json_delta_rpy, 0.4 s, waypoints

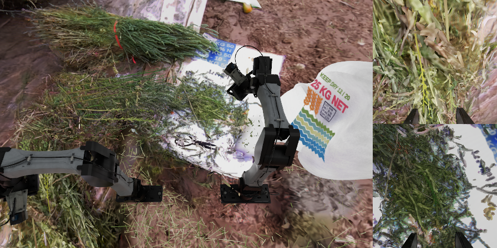R 408 -180 211, 50 43 -75, 72 -69 7, 39. L -43 550 242, -12 25 -96, -31 91 28, 39. Camera -190 10 976, 48 1 -88, 0 -100 -2

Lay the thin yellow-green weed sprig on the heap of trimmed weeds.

{"right": {"position": {"x": 0.0, "y": -0.2, "z": -0.1}, "rotation": {"roll": -0.1, "pitch": 0.0, "yaw": 0.0}, "grip": 0.43}, "left": {"position": {"x": -6.6, "y": 8.8, "z": 35.7}, "rotation": {"roll": 2.5, "pitch": 8.7, "yaw": -3.2}, "grip": 0.44}}
